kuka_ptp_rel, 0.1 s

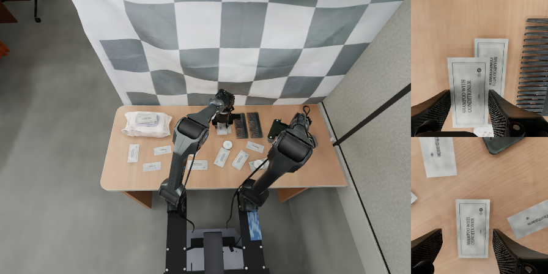R joints -37 103 -57 -3 52 -98, 237 -335 36, -1 1 -100, 90 -44 -1, 61. L joints -33 120 -88 1 65 -34, 349 -53 45, -1 0 -100, 5 -100 0, 46. Camera -174 29 940, 46 0 -89, -1 -100 0

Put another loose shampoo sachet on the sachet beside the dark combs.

R: PTP_REL {A1 0.10, A2 0.05, A3 -0.13, A4 0.01, A5 0.04, A6 0.10}
R: GRIP(61.4)
L: PTP_REL {A1 -0.07, A2 0.34, A3 -0.32, A4 -0.01, A5 0.04, A6 -0.07}
L: GRIP(35.2)
